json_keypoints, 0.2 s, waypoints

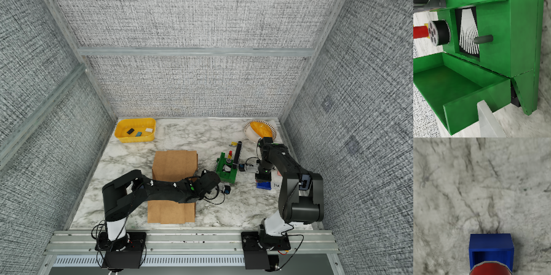R 262 -319 76, 0 0 -100, 98 -18 0, 27. L 282 -83 74, 74 -33 -59, -54 25 -81, 0. Camera -125 -52 873, 63 -1 -78, 0 -100 0
{"right": {"points": [261.2, -318.8, 195.6, 238.2, -314.2, 75.5, 284.8, -322.9, 75.7]}, "left": {"points": [192.9, -44.0, 145.1, 276.3, -80.7, 66.3, 287.0, -85.6, 82.5]}}

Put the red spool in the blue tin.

{"right": {"points": [260.4, -339.3, 190.9, 245.2, -337.4, 70.4, 281.8, -343.3, 71.4]}, "left": {"points": [193.0, -44.0, 145.0, 276.2, -80.9, 66.1, 286.9, -85.8, 82.3]}}
